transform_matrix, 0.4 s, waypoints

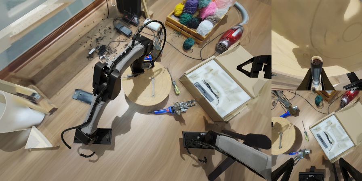R 278 -351 438, 49 1 -87, 2 -100 0, 93. L 382 84 156, -15 17 -97, -94 -32 9, 20. Camera 77 57 762, 31 3 -95, 3 -100 -2
right matrix: 0.870 0.022 0.493 0.278 0.019 -1.000 0.010 -0.351 0.493 0.000 -0.870 0.438; gripper: 0.093
left matrix: 0.298 -0.943 -0.150 0.382 -0.931 -0.321 0.171 0.084 -0.209 0.089 -0.974 0.156; gripper: 0.020

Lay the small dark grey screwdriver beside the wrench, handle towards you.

left matrix: -0.094 -0.992 -0.080 0.360 -0.977 0.076 0.199 0.065 -0.191 0.097 -0.977 0.178; gripper: 0.000
